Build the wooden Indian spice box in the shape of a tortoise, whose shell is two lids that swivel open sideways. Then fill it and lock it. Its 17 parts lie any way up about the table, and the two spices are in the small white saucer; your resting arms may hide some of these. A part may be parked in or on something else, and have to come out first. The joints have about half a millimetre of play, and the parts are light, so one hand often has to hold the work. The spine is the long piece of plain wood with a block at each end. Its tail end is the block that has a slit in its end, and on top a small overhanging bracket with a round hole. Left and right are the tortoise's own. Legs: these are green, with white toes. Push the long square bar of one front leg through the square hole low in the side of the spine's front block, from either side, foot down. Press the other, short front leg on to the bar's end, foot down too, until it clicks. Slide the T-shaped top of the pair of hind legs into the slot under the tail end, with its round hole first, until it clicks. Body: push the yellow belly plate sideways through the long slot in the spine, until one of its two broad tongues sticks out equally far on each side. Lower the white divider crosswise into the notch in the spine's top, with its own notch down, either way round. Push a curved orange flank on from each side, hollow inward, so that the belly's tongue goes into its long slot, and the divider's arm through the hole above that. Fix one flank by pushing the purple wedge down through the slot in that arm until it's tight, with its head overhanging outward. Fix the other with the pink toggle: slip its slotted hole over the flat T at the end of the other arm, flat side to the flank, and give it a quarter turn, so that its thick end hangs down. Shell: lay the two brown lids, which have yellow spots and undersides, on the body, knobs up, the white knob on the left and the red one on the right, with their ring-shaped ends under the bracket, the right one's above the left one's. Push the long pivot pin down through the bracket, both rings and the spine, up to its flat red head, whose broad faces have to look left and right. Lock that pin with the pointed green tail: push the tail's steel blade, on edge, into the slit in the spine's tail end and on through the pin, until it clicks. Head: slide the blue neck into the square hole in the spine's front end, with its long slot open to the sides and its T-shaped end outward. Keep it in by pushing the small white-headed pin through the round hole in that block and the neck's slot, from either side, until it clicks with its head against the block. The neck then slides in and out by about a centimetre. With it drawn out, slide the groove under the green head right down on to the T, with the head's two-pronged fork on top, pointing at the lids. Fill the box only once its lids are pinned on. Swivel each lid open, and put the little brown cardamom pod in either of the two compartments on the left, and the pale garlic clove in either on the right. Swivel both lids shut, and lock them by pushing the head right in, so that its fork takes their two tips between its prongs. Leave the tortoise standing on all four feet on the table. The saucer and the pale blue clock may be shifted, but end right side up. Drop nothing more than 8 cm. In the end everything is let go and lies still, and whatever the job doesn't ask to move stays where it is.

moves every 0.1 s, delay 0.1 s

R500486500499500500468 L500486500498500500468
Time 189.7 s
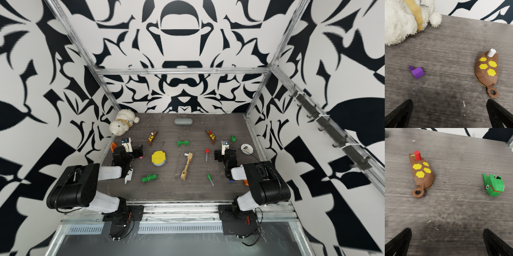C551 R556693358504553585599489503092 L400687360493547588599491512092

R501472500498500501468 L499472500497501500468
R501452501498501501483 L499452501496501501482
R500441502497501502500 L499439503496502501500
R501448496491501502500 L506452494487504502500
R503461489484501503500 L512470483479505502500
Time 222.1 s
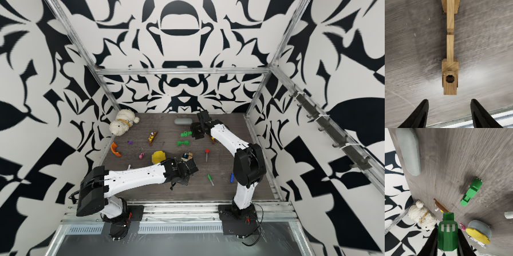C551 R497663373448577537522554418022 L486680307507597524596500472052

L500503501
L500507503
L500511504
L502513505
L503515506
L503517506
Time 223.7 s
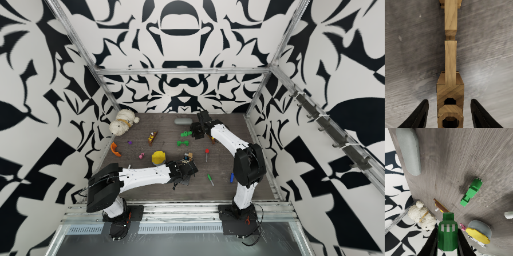C551 R497663373448577537522554418022 L487692310508596525596499472052

L500504501
L500504500
L500504500
L500503499
L501501499499500500460
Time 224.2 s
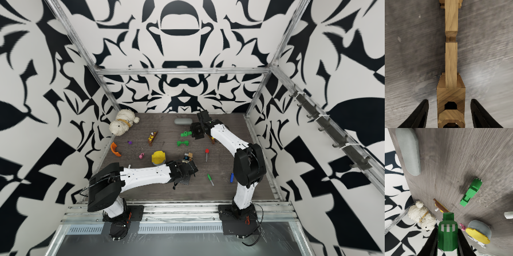C551 R497664373448577537522554418021 L487693310507597525596500472052

L501500500500500500460
L501500500500500500466
L501500500500500500475
L500500500500500500475
L501500500500500500475
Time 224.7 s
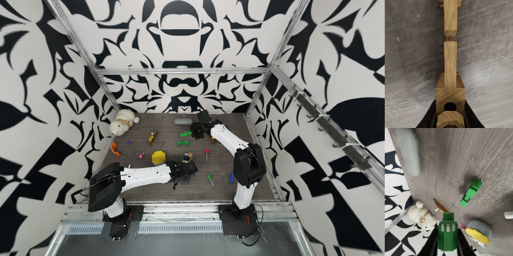C551 R497664373448577537522554418021 L487693310508597524596500472026

L500491500500499500490
L500481501500498500490
L497481507500491500490
L495482514500485500490
L492482521501479499490
L489482523501476500490
L488478524501474500490
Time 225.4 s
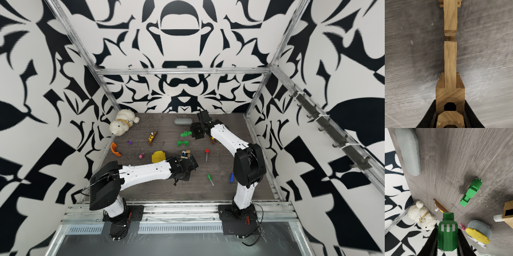C551 R497664373448577537522554418021 L486689315504597523599499486026

L488474525502474501490
R508492493499498500490 L487471527502473501490
R515483486497497501490 L485471527502473502490
R522478475493494501490 L483473526502474503490
R527471465491491501490 L482474524502475504490
